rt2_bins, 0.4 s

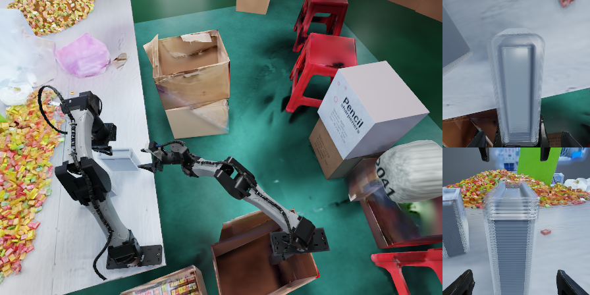R 383 296 81, 8 100 0, 100 -8 0, 75. L 389 385 185, 1 0 -100, 100 -8 1, 64. Camera -146 -20 990, 52 -3 -86, -9 -100 -2

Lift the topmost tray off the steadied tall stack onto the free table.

0 129 150 126 128 128 126 52 128 129 112 128 131 128 93
